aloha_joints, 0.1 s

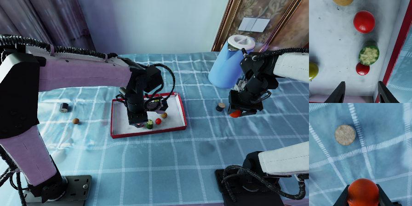R joints -5 82 53 -61 0 13, 227 -327 80, 1 0 -100, -30 -95 0, 38. L joints -48 108 75 -58 0 32, 224 57 51, -1 1 -100, -99 -17 1, 51. Camera -73 9 551, 61 -3 -80, -4 -100 1
[-0.843, 1.887, 1.314, -1.009, -0.001, 0.559, 0.54, -0.081, 1.430, 0.933, -1.070, -0.004, 0.221, 0.40]

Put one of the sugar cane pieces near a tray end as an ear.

[-0.770, 1.784, 1.336, -1.126, 0.000, 0.623, 0.55, 0.071, 1.418, 0.996, -1.161, -0.005, 0.317, 0.37]
